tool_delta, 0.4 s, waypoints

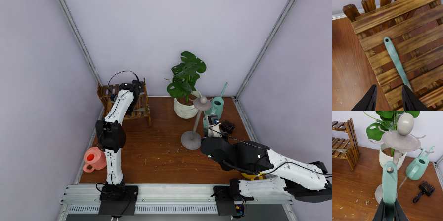R 173 518 309, -14 41 90, 97 -11 20, 13. L -256 681 547, -43 88 18, 28 -6 96, 38. Camera 883, 0 78 63, 100 0 0

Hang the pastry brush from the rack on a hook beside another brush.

R501500500500500501487 L505498506503504499501
